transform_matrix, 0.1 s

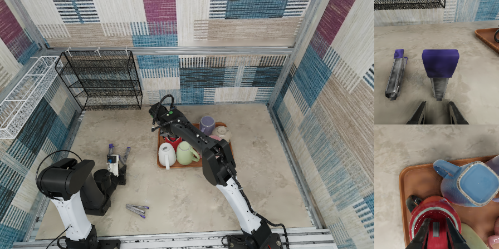R 472 -2 104, 49 -7 -87, -13 -99 1, 23. L 346 257 12, 90 -12 -41, -13 -99 -1, 33. Camera -123 -58 883, 64 -1 -77, -3 -100 -2
right matrix: 0.864 -0.130 0.486 0.472 -0.109 -0.991 -0.072 -0.002 0.491 0.009 -0.871 0.104; gripper: 0.023
left matrix: 0.406 -0.134 0.904 0.346 -0.060 -0.991 -0.120 0.257 0.912 -0.005 -0.410 0.012; gripper: 0.033

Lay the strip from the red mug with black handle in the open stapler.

right matrix: 0.868 -0.126 0.481 0.472 -0.102 -0.992 -0.076 0.000 0.487 0.018 -0.873 0.101; gripper: 0.022
left matrix: 0.365 -0.135 0.921 0.340 -0.047 -0.991 -0.126 0.256 0.930 0.003 -0.368 0.026; gripper: 0.034
